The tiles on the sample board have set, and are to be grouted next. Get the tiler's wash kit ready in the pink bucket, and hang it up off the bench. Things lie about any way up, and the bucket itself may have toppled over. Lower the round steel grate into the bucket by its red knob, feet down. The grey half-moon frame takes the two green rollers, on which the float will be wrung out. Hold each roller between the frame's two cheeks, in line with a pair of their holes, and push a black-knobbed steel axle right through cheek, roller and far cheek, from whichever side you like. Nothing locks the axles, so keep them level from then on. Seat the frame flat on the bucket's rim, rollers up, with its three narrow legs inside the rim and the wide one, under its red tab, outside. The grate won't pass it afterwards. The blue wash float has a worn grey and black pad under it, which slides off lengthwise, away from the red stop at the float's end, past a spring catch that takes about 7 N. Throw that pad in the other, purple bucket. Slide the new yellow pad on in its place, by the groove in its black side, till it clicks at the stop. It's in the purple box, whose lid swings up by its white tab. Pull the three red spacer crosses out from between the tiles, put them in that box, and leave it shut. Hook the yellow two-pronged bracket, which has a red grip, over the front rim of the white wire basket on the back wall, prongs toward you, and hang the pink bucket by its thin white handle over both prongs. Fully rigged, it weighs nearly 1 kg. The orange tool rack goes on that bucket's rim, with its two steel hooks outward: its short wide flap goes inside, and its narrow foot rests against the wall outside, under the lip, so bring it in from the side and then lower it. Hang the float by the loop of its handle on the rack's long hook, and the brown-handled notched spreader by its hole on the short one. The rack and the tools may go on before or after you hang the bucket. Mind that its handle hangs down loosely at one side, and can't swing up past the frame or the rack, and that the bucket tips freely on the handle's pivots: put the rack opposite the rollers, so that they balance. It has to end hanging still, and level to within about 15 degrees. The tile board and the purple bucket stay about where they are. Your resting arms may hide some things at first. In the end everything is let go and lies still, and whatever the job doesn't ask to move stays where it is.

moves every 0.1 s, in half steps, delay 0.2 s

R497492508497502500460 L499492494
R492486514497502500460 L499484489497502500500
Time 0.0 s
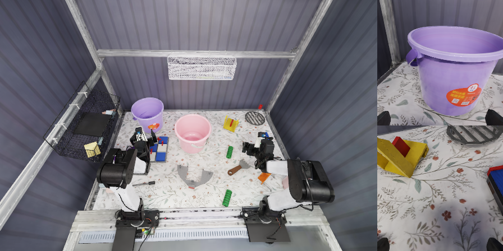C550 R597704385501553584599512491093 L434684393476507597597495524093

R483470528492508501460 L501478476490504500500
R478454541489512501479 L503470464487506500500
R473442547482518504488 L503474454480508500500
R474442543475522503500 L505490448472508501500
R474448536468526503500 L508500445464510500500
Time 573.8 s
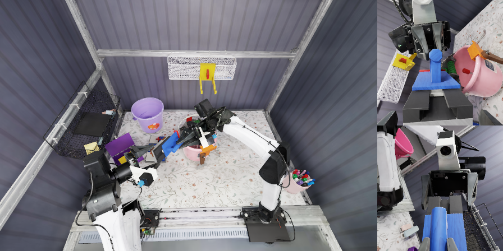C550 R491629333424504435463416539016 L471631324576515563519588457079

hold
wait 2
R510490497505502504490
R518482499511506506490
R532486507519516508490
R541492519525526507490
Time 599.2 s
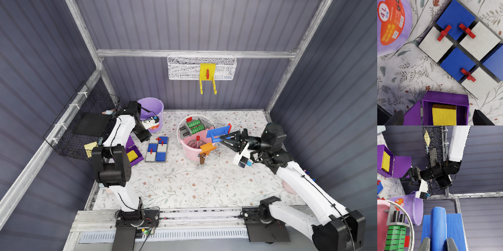C550 R534634345401503515499400508016 L436684383502596528563521425068

L456530455480498520500
L453540450474496520500
L447548448467496523500
L443552450461494523500
L442550454459494524500
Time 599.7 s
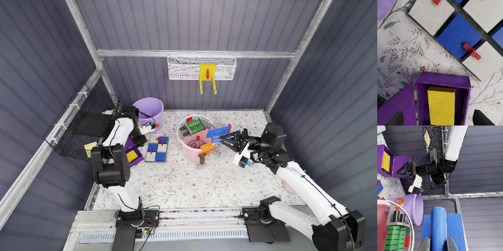C550 R534634345401503515499400508016 L428690376490598517564519426068

L445538460459494524500
L461516472472498519500
L470512477479500514500
L476514476481500511500
L477518477483500509500
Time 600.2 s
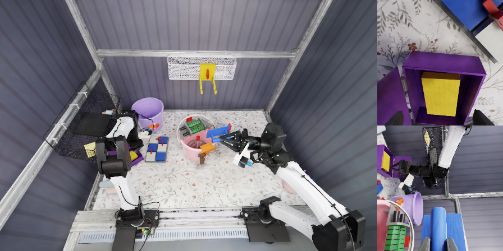C550 R534634345401503515499400508016 L420699372480598498565512425068

L483520479487500507500
L488516480489502504500
L490516480490502503500
L493522479490502503500
L493524479490502503500
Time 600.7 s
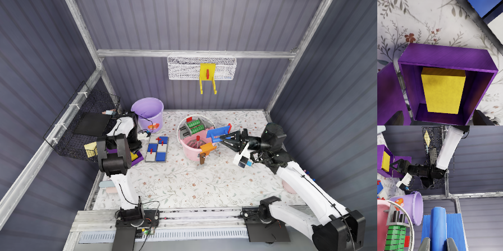C550 R534634345401503515499400508016 L417701371476597493566511426068

L495522481490502503500
L495520483493502502500
L495516483493504502500
L496514482492504501500
L497510485493504502500
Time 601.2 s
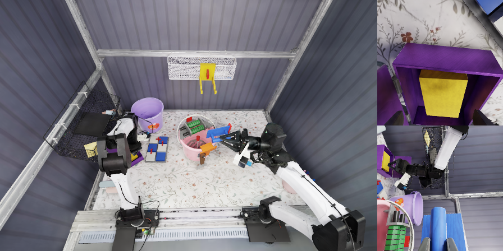C550 R534634345401503515499400508016 L416704371476597492566511426068

L497508485493502502500
L498508483492502501500
L498508483492502501500
L498508483492502501500
L498508483492502501500
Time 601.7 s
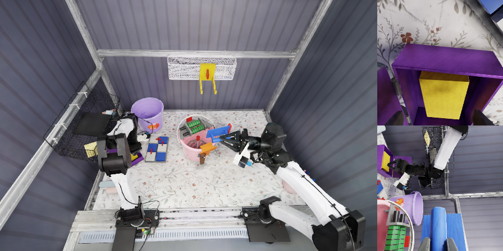C550 R534634345401503515499400508016 L415704371475597492566511426068

L498506483492502501500
L498506483493502499500
L501506483493502499500
L501506483493502499500
L502506484493502499500
L501504486493502499500
L501504486494502501500
L501504486493502499500
L501504486493502499500
L501504486494502501500
L501504486494502501500
L501504486494502501500
L501504486494502501500
L501504486494502501500
L501502488
L501500493
L501498496
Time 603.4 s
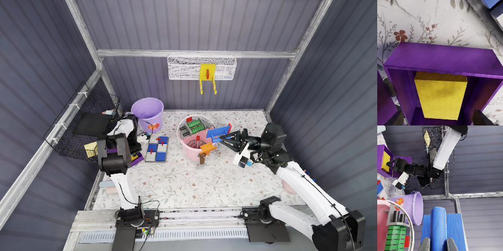C550 R534634345401503515499400508016 L415706369475596490566509425068

L501498496
L501504496
L499508494
L497520495
L493528499
L489532501
L488532506
